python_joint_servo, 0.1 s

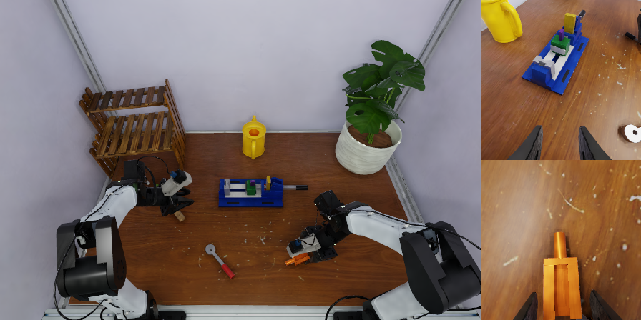R joints 19 88 42 -41 -28 -88, 193 -150 28, -13 45 -88, 95 32 2, 51. L joints 9 92 57 -35 54 66, 341 222 129, 32 -76 -56, -92 -39 1, 37. Camera -108 43 882, 63 1 -78, 0 -100 -1
right.servo_j([0.340, 1.539, 0.735, -0.718, -0.488, -1.531])
right.gripper.move(0.051)
left.servo_j([0.164, 1.600, 0.994, -0.607, 0.945, 1.144])
left.gripper.move(0.037)

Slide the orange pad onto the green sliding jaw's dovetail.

right.servo_j([0.361, 1.572, 0.723, -0.682, -0.486, -1.521])
left.gripper.move(0.036)
